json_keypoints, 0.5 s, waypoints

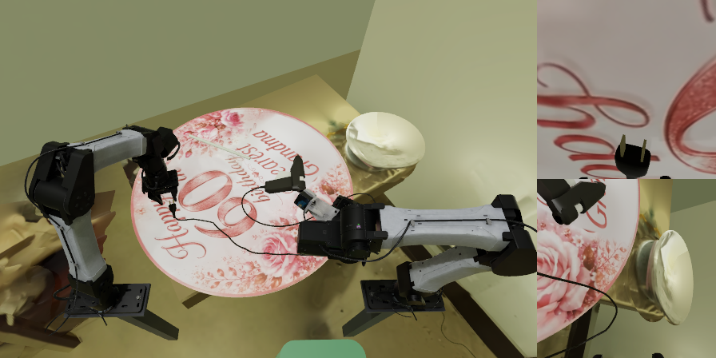R 168 -209 470, 83 -11 -54, 44 -46 77, 29. L 293 279 289, -18 -4 -98, 27 -96 -1, 40. Camera -198 -29 1120, 56 -1 -83, -2 -100 0
{"right": {"points": [67.7, -195.4, 534.7, 157.0, -197.3, 451.0, 178.5, -219.8, 488.6]}, "left": {"points": [314.9, 284.0, 406.9, 301.2, 249.9, 288.7, 285.1, 307.9, 289.2]}}

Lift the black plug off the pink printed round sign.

{"right": {"points": [67.8, -195.3, 534.9, 157.1, -197.6, 451.2, 178.5, -219.7, 488.7]}, "left": {"points": [312.0, 282.1, 385.1, 299.5, 247.7, 267.0, 283.7, 305.0, 267.0]}}
